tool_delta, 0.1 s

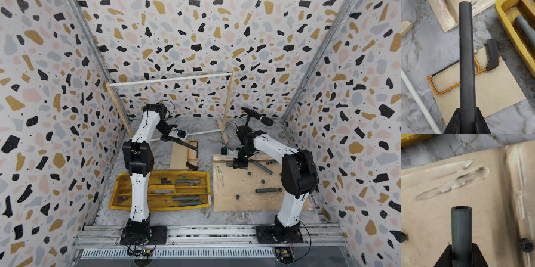R 201 811 446, -28 96 -8, 20 14 97, 19. L -111 736 552, 55 83 -8, -43 20 -88, 14. Camera 894, 1 77 64, 100 -1 0

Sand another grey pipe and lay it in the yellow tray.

R511504483509508529481 L500500500500500500486
